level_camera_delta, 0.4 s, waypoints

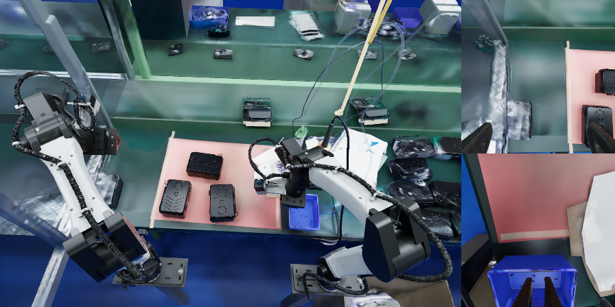R 180 806 364, -7 100 3, 14 -2 99, 12. L -351 624 459, 4 80 60, 100 -1 -5, 94. Camera 891, 1 83 56, 100 -1 0

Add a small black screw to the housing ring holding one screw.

R540510485496497493499 L500501500500500500500
